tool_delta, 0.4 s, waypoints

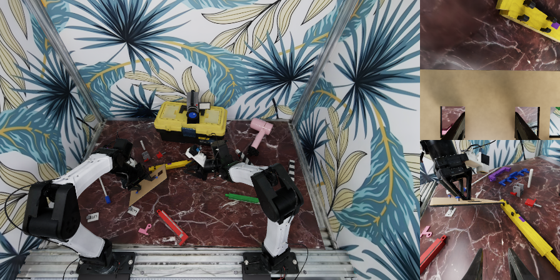R -86 773 449, -91 39 11, 19 17 97, 26. L -265 809 396, 41 91 4, 78 -37 50, 52. Camera 898, 1 79 62, 100 -2 0

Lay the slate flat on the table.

R500500500500500500501 L540466505524540551489
